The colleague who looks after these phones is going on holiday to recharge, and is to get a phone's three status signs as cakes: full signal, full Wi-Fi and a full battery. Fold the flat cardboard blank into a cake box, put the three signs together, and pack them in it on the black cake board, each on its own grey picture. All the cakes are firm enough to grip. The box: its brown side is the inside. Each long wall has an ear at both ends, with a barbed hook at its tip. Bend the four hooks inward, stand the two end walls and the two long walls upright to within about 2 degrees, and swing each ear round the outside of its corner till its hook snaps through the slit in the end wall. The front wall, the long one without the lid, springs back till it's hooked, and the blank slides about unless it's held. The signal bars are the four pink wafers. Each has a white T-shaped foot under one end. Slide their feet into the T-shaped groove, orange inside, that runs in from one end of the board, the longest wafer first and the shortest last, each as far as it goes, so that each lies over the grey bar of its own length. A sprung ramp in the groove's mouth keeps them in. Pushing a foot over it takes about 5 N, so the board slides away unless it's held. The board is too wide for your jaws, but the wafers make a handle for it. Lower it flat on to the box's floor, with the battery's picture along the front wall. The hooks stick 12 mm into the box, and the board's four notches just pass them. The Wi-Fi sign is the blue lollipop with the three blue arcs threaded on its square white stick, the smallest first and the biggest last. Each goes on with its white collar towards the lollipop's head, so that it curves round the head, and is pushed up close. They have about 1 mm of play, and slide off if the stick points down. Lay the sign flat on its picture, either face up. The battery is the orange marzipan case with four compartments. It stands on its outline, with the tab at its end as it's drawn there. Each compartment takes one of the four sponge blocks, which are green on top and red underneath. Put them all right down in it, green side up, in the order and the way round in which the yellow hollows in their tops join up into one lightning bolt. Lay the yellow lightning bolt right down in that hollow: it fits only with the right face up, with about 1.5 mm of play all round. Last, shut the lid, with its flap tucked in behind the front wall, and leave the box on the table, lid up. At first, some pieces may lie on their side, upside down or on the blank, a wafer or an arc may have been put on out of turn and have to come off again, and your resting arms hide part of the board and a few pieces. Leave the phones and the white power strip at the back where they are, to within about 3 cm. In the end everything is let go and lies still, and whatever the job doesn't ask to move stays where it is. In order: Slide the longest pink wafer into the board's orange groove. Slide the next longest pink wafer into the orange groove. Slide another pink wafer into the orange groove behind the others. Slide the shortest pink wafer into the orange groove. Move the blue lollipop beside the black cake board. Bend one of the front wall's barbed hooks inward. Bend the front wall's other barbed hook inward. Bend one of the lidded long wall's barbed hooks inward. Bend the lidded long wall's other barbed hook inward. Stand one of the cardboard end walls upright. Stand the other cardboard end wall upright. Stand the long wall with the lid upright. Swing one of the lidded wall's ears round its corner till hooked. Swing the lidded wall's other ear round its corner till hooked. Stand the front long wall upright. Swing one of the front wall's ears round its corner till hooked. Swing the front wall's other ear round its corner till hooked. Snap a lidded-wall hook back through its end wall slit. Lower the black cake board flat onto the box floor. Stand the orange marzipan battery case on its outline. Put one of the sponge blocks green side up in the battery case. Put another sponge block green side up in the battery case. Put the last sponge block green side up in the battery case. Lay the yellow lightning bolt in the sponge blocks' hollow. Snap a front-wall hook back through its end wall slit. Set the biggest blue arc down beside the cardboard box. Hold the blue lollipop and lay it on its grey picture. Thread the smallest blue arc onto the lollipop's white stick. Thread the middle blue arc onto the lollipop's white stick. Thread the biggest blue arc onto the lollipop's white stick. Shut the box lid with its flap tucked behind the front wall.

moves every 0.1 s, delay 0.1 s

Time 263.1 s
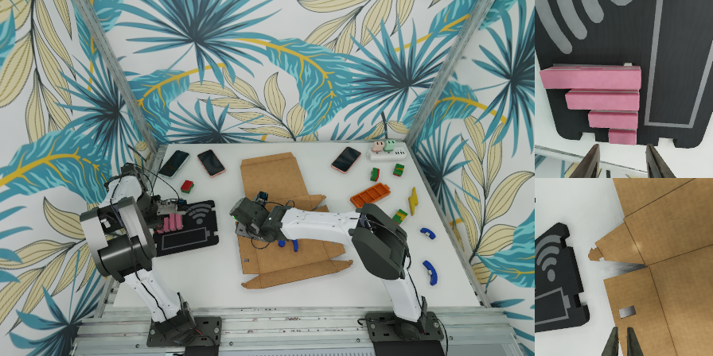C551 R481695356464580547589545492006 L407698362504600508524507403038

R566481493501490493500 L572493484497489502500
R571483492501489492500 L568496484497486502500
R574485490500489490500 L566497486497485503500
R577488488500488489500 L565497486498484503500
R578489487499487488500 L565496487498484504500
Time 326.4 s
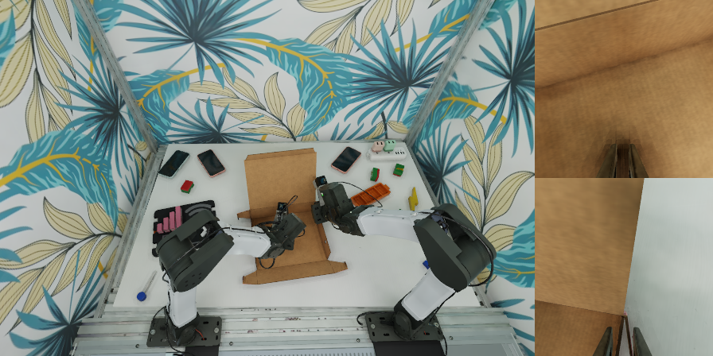C551 R540698378479570568596501529013 L507711358512579561599497484010

R501501501498515500500 L496507497497500502500
R502500501499510500500 L496507497497500502500
R501501501499506500493 L496506497497500502500
R501500502499504499493 L496506497497500502500
R501500502499502498500 L496507496497500502500
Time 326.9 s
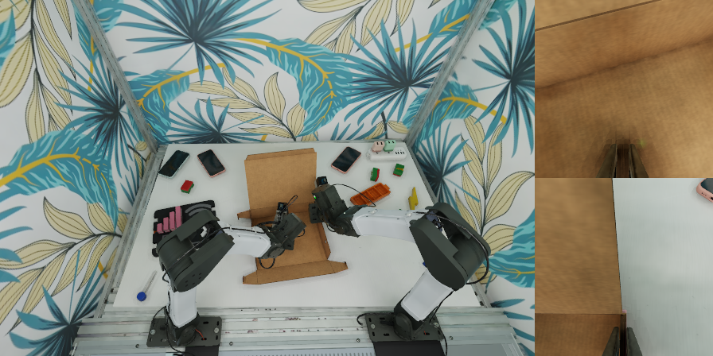C551 R540698378487571570599503515005 L507711358512579561599497484010

R501500502 L495507496497500502500
L495507496497500502500
L495507496497500502500
L495507496497500502500
L495507496497500502500
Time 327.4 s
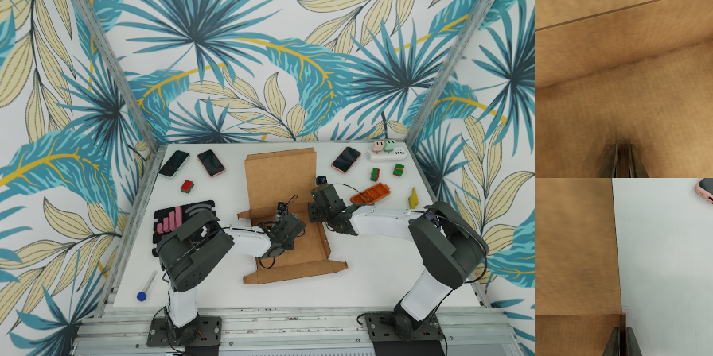C551 R540698378489571569599502514004 L507711359512578561599497484010

L495507496497500502500
L495507496497500502500
L495507496497500502500
L495507496497500502500
L495507496497500502500
L495507495497500502500
L495507496497500502500
L495507496497500502500
L495507496497500502500
L495507496497500502500
L495507495497500502500
L495507495497500502500
L495507495497500503500
L495507496497500502500
L495496495497500502500
L495485495497500503500
L495474495497500503500
L495463495497500502500
L498464498
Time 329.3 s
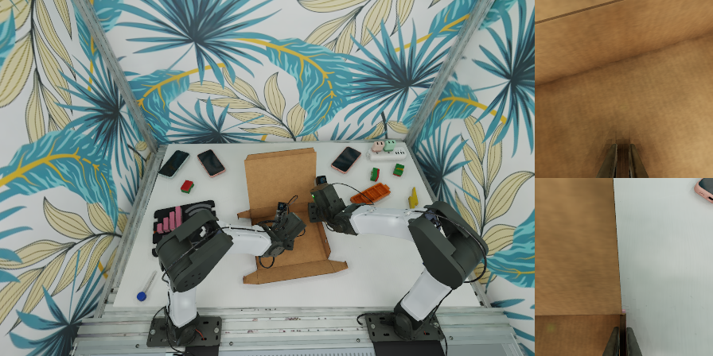C551 R540698379489572569599501514004 L505711357509582557599500483010

L503465503503500497500
L508468508505500495500
L510469509506500494500
L512468511507499493500
L513468512508499492500
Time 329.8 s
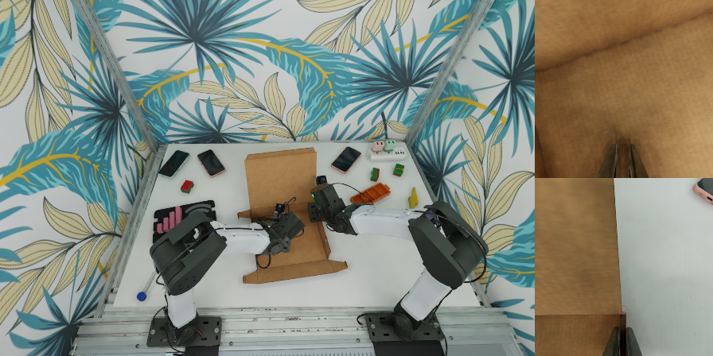C551 R540698379490571569599501514004 L502710354505585552598505483010

L513470512507499492500
L509480508506499495500
L504491505503500498500
L501499502
hold
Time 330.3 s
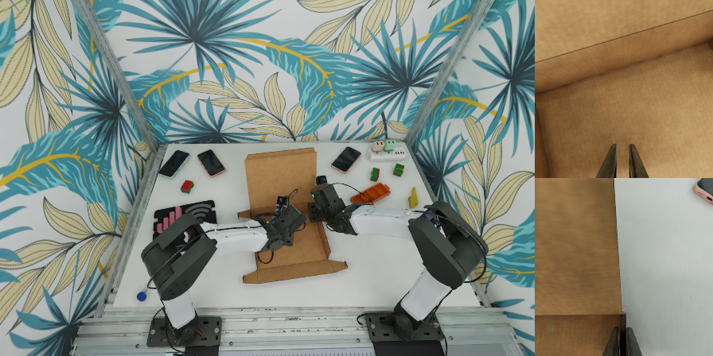C551 R540698379490571569599501514004 L506702357511582557599499483010

hold
L498486501
L497472500
L485467498497497496500
L472469496493494493500
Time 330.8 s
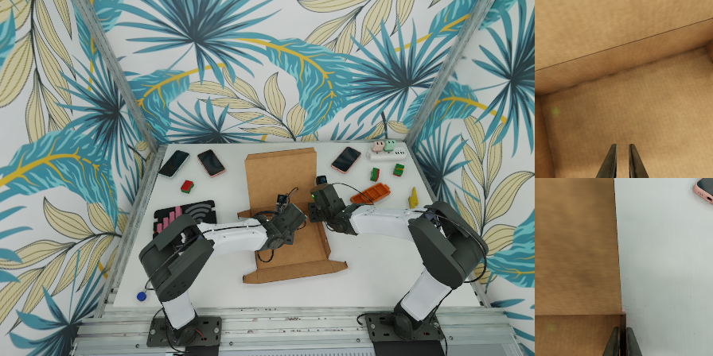C551 R540698379490571569599501514004 L506698357511581558599498483010

L450480492483489487500
L437491487475486482500
L433501492466484475500
L439505499461483469500
L460510512462486467500
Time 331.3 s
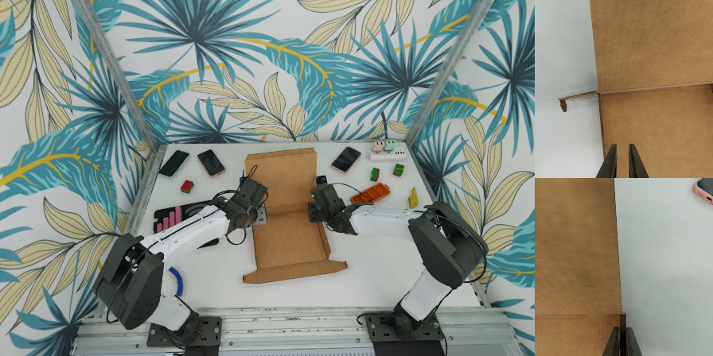C551 R540698379490571569599501514004 L482685362518585549597475508010

L480509521465489467500
L497512526470493470490
L501514525473494472490
L505522512480497478500
L506529502485499484500
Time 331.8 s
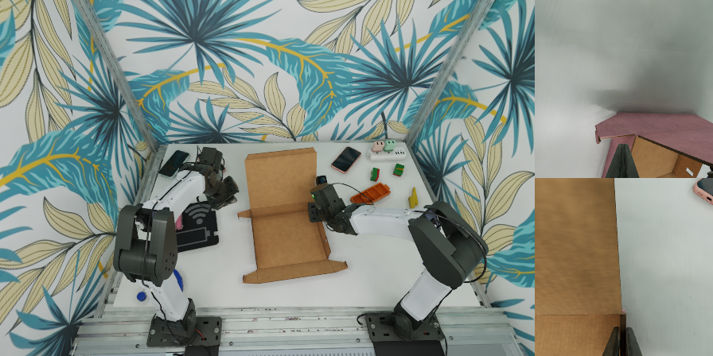C551 R540698379490571569599501514004 L468688378538588527580454539000

L510536492489501489500
L510541491492501492500
L510537486494502494500
L510530483496502495500
L510518480499503495500
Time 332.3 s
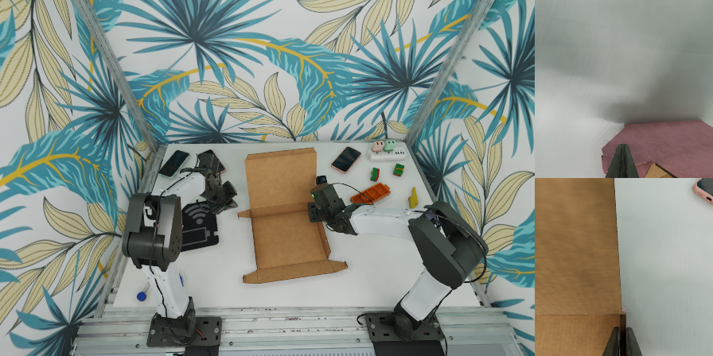C551 R540698379490571569599501514004 L468699378544587521576452543000

L510511478500503496500
L512503476502504496500
L514496478505504497500
L517496479506505497500
L519498480506505498500
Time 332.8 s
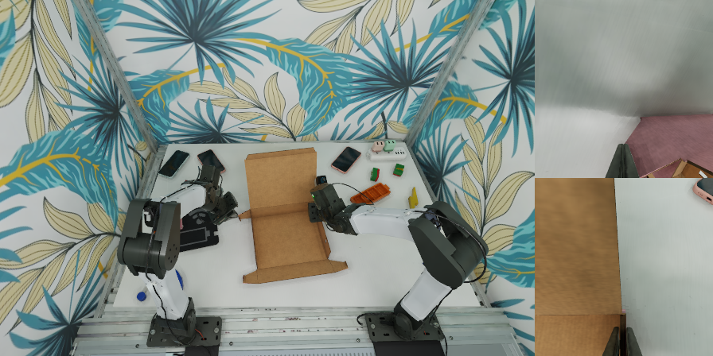C551 R540698379490571569599501514004 L469704370544587522577451540000

L520500483505504498500
L521500485505504498500
L520500488504503498500
L519501490504503498500
L514501492502502498500
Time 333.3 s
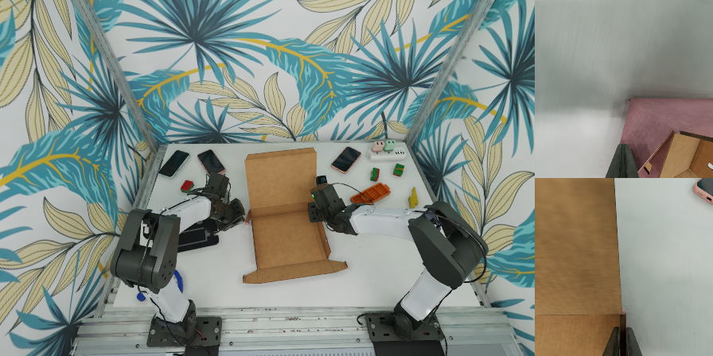C551 R540698379490571569599501514005 L475703366544586527580449532000

L509501493
L498498493
L489495492498501497500
L491488491499502498514
L495483491499504499506
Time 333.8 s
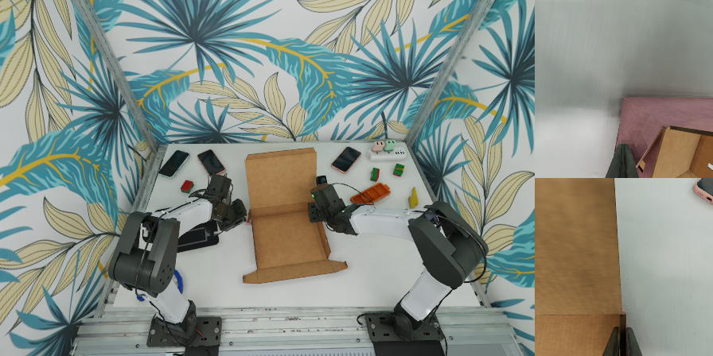C551 R540698379490571569599501514005 L475702366543585530580448530001

L505484493506510507510
L509485499514515515505
L511489503520518521518
L509491507523519524513
L505493512525518526519
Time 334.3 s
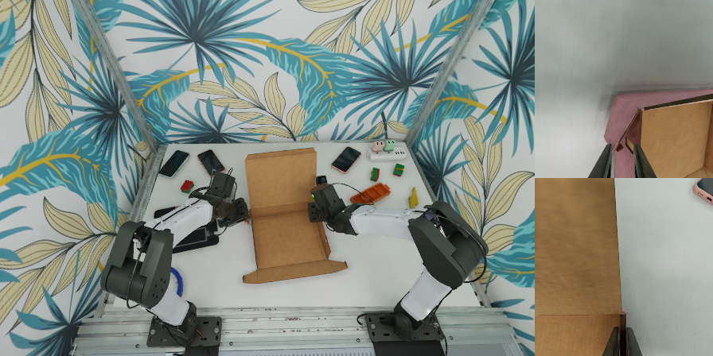C551 R540698379490571569599501514005 L477696366536586537589457513021

L503495513526517527513
L503496512527517528519
L503495513527517528513
L500495511520512521507
L498495509513507512500
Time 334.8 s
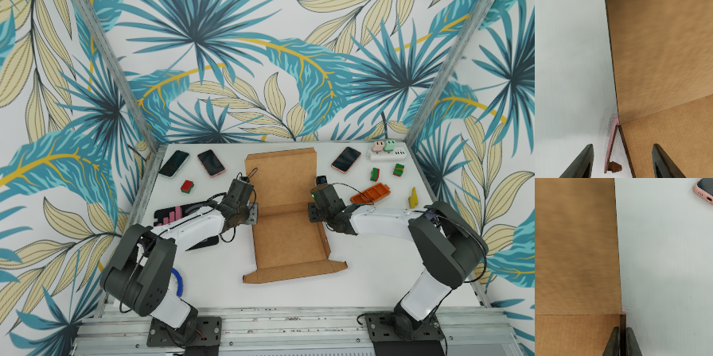C551 R540698379490571569599501514005 L480694370519580556598489483049

L497497506507504506500
L498500501503503503500
L499502498502502502500
L500503497
L500503498
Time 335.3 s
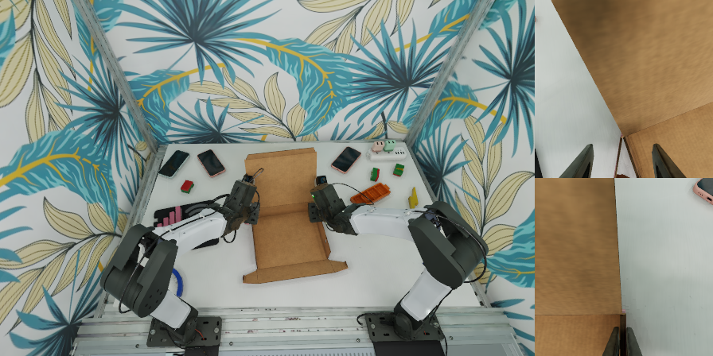C551 R540698379490571569599501514005 L479692372515577562598499479049

hold
hold
hold
hold
hold
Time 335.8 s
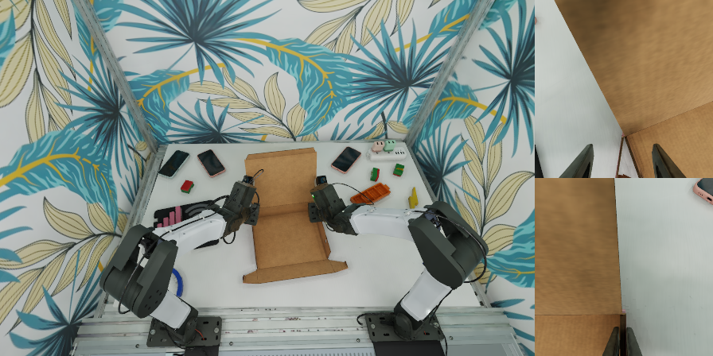C551 R540698379490571569599501514004 L479693372515576563598499478049

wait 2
L501508499499498499500
L501516499499495499500
L501522500499492499493
L501527501499490500493
L500523501498492500495
L499515502499494500500
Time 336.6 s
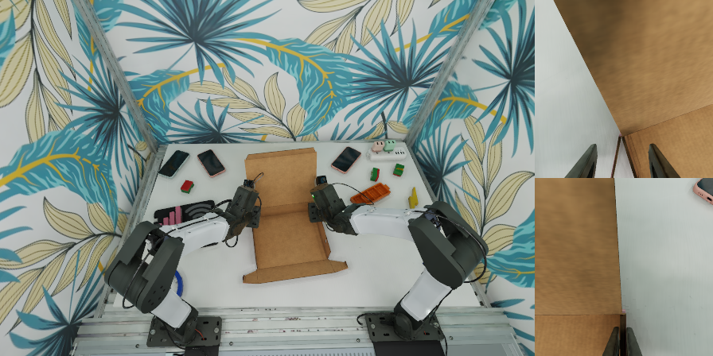C551 R540698379490571569599501514004 L480697371512576563598499482043

L499507503500495500500
L499505502500496500500
L500506500499492500479
L500506498498487500479
L500505497498484501482
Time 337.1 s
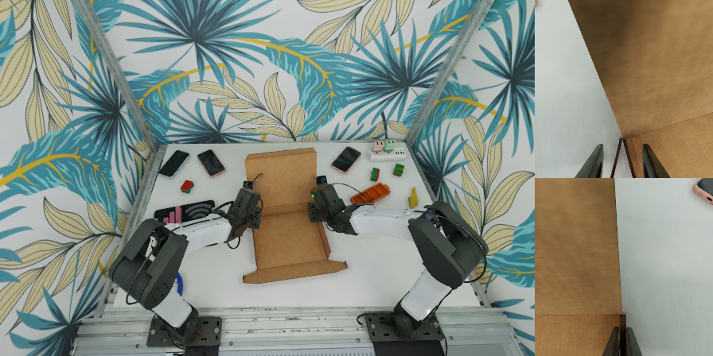C551 R540698379490571569599501514004 L480699371510576565599498487027

L499502498498481501492
L500502498498481500490
L500502498498480500493
L499502498498486500500
L498503499498490500500
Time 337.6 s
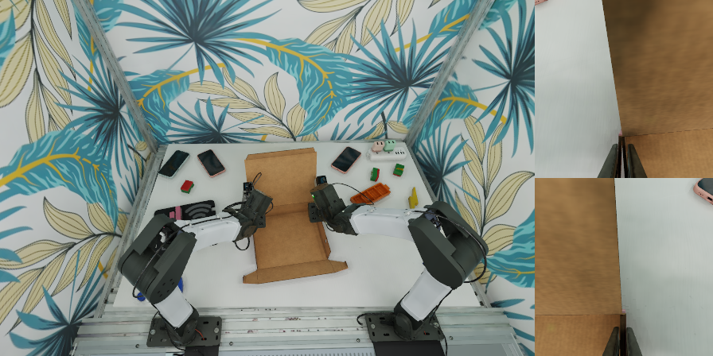C551 R540698379490571569599501514004 L480699371497576565600499505008

L499503499498495500493
L499503500498497501493
L498503500498498502500
L498503500498499502500
L498503499498499502500
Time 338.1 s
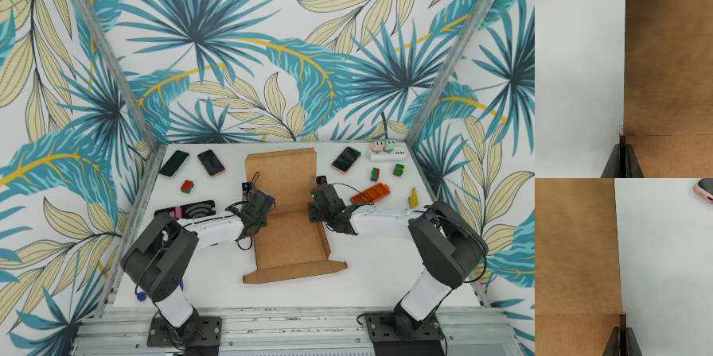C551 R540698379489571569599501514004 L480699371494576565599497513005

L498503499
L498503499
L498503499
L499503498
L499503498
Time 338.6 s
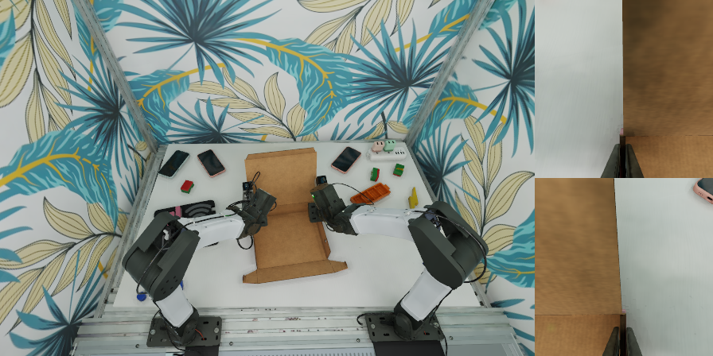C551 R540698379490571569599501514004 L480699371493576564599498513005

L499502498
L498502499
L499502499
L499502499
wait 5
L499502499
L499502499
hold
R500499500500500500515
R500498500500500500515
R500497500500500500529 L500502499
R500496500500500500518 L500502499
R499495501501501501509
R499495501
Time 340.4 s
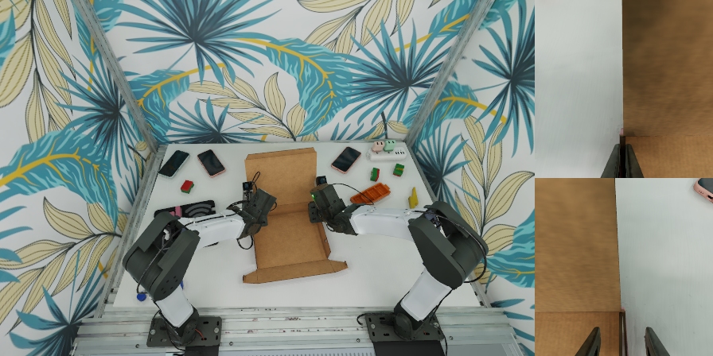C551 R540699378490572569599500514035 L480699371492576565599498514005

R499484502
R499474502
R498464502
R497454504503501503500
R497454500503499501500
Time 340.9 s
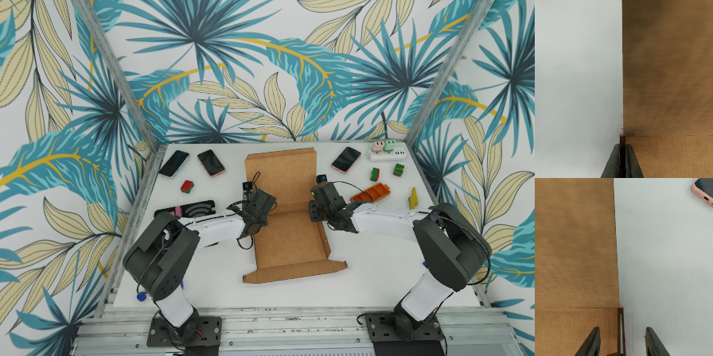C551 R541695378491573568599500514036 L480699371492576565599498514005

R499459494503496499500
R499475480504488494500
R498487469505481489500
R496498455507472484500
R495504448509466480500
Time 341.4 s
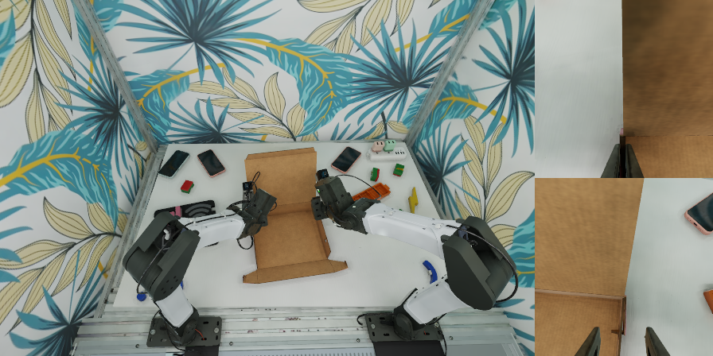C551 R540685372486571569596493526036 L480699371492576565599498514005

R493503444512460478500
R491500442515456478500
R490499440516453476500
R490501438516452475500
R491504437515451474500
